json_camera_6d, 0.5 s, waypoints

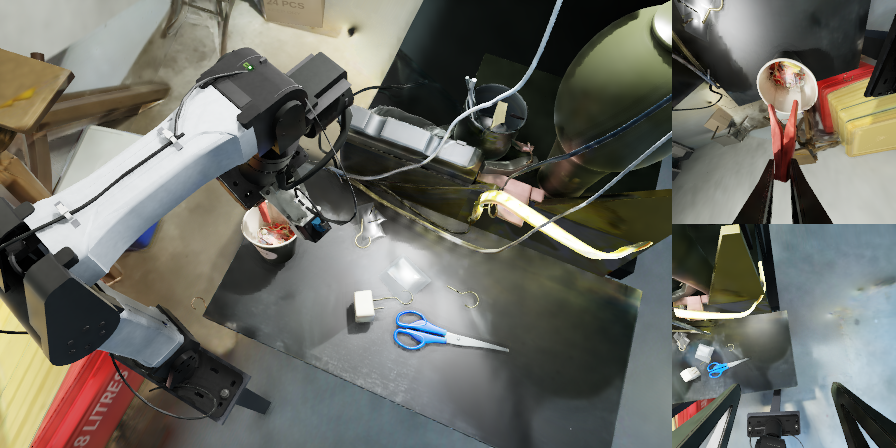R 391 130 491, 26 -4 97, 86 46 -21, 92. L -109 -58 696, -24 17 96, -70 65 -29, 17. Camera 814, -1 -39 -92
{"right": {"position": [0.391, 0.130, 0.491], "rotation": [0.437, -0.887, -0.149, 0.862, 0.460, -0.212], "gripper": 0.092}, "left": {"position": [-0.109, -0.058, 0.696], "rotation": [0.671, 0.740, 0.032, -0.702, 0.649, -0.293], "gripper": 0.017}}

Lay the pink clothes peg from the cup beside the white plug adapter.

{"right": {"position": [0.391, 0.130, 0.490], "rotation": [0.437, -0.887, -0.150, 0.862, 0.460, -0.212], "gripper": 0.092}, "left": {"position": [-0.092, -0.011, 0.679], "rotation": [0.953, 0.279, -0.118, -0.298, 0.933, -0.201], "gripper": 0.000}}
